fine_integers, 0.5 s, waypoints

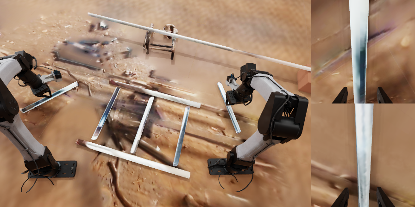R 306 -453 53, 7 1 -100, 15 -99 0, 42. L 370 495 53, 2 -8 -100, -83 -56 2, 42. Camera -125 -35 864, 47 -3 -88, -2 -100 2
30557,-45344,5305,-31231,-2425,-1073,4176,36984,49468,5254,27273,-14374,899,4220

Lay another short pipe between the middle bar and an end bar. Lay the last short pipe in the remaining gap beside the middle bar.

30627,-45410,594,-31249,-2383,-1171,4232,37226,49589,460,27396,-14319,1107,4174
